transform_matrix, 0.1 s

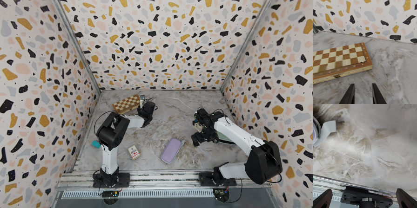R 182 -230 113, -7 -2 -100, 33 -94 -1, 94. L 477 151 117, 89 28 -37, 30 -96 0, 25. Camera -145 62 870, 64 -2 -77, -1 -100 1
right matrix: 0.941 0.330 -0.074 0.182 0.330 -0.944 -0.016 -0.230 -0.075 -0.010 -0.997 0.113; gripper: 0.094
left matrix: 0.353 0.295 0.888 0.477 0.108 -0.955 0.275 0.151 0.929 -0.001 -0.370 0.117; gripper: 0.025

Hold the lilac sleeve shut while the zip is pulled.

right matrix: 0.990 0.142 0.001 0.187 0.142 -0.990 0.001 -0.195 0.002 -0.001 -1.000 0.118
left matrix: 0.354 0.295 0.888 0.477 0.109 -0.955 0.274 0.151 0.929 -0.001 -0.370 0.117
